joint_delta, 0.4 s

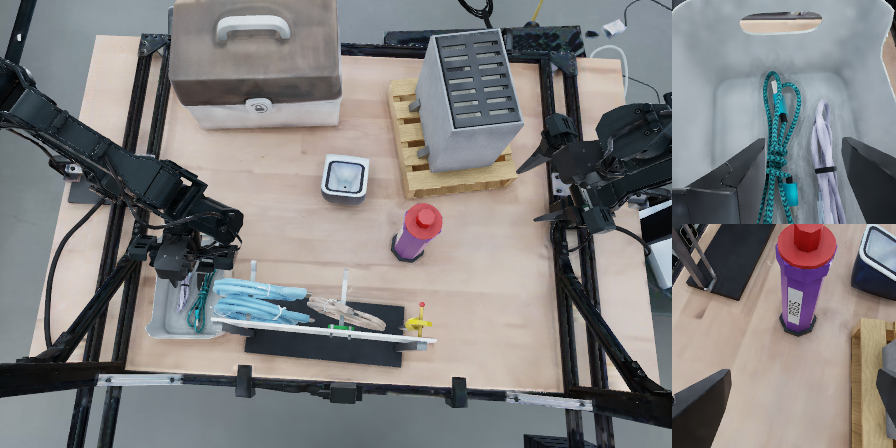R joints 15 42 61 -69 -2 -1, -52 -277 255, -18 63 -76, 96 28 0, 77. L joints -23 75 34 -36 39 63, -191 296 72, -66 8 -75, 5 100 6, 41. Camera -307 12 942, 27 2 -96, 5 -100 0

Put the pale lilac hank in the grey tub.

R500500500500500500501 L562430650230509577501
